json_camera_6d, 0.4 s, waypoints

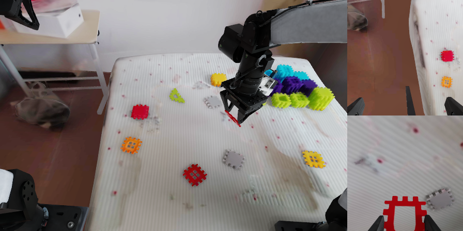R 171 -3 565, -4 69 73, 51 64 -58, 47. L -315 -179 387, 2 24 97, 100 8 -4, 95. Camera 501, 3 -67 -75
{"right": {"position": [0.171, -0.003, 0.565], "rotation": [0.862, -0.342, 0.374, 0.505, 0.643, -0.576], "gripper": 0.047}, "left": {"position": [-0.315, -0.179, 0.387], "rotation": [0.082, -0.968, 0.237, 0.997, 0.075, -0.035], "gripper": 0.095}}

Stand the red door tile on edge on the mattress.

{"right": {"position": [0.124, -0.001, 0.553], "rotation": [0.881, 0.105, 0.461, 0.249, 0.725, -0.642], "gripper": 0.004}, "left": {"position": [-0.315, -0.179, 0.386], "rotation": [0.082, -0.968, 0.237, 0.997, 0.075, -0.035], "gripper": 0.095}}
